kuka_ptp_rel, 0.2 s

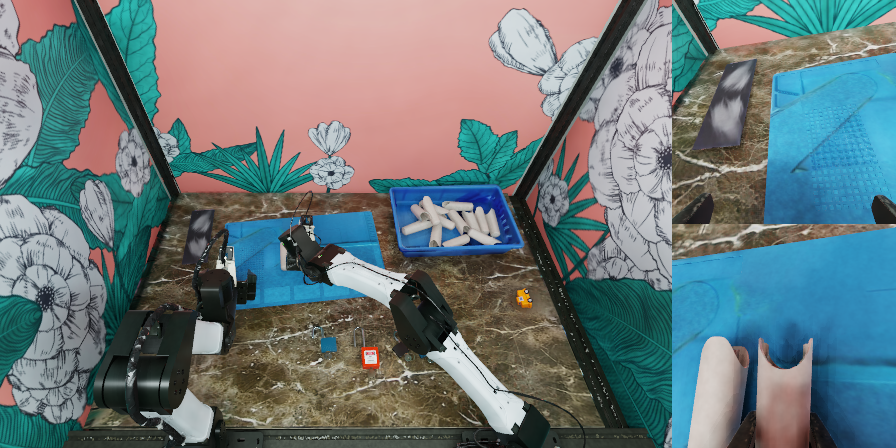R joints 48 155 132 -26 21 39, 482 152 27, 67 23 -71, 11 -97 -21, 28. L joints -1 92 22 44 -10 7, 384 329 81, 89 17 -43, 9 -98 -19, 96. Camera -119 64 891, 64 -1 -77, -1 -100 1

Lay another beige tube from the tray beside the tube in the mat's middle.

R: PTP_REL {A1 0.04, A2 0.01, A3 -0.16, A4 0.06, A5 0.05, A6 0.01}
R: GRIP(11.2)
